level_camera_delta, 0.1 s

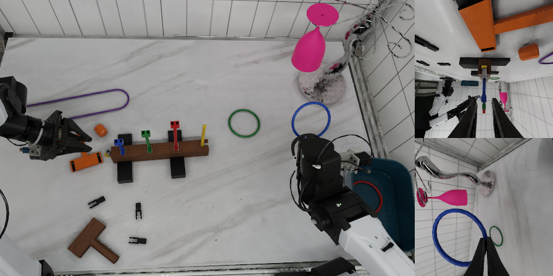R 289 685 324, 24 49 84, 13 84 -52, 6. L -246 742 323, 73 68 5, -11 4 99, 23. Camera 849, 6 90 42, 100 -6 0

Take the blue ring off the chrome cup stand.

R497534477469501494494 L500500500500500500501
